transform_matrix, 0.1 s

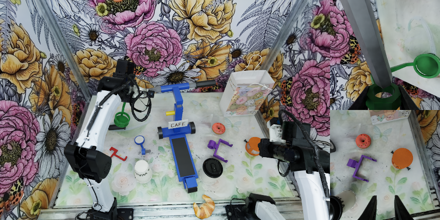R 203 -344 238, 57 -10 -81, -17 -98 -1, 26. L 469 217 304, 67 1 -74, -73 17 -66, 43. Camera -109 72 860, 64 -2 -77, -3 -100 0
right matrix: 0.800 -0.173 0.574 0.203 -0.144 -0.985 -0.097 -0.344 0.582 -0.005 -0.813 0.238; gripper: 0.026
left matrix: -0.118 -0.734 0.668 0.469 -0.986 0.167 0.009 0.217 -0.118 -0.658 -0.744 0.304; gripper: 0.043

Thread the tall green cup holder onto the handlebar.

right matrix: 0.801 -0.173 0.573 0.203 -0.144 -0.985 -0.096 -0.344 0.581 -0.005 -0.814 0.238; gripper: 0.027
left matrix: -0.098 -0.743 0.662 0.473 -0.989 0.149 0.021 0.212 -0.114 -0.653 -0.749 0.302; gripper: 0.030
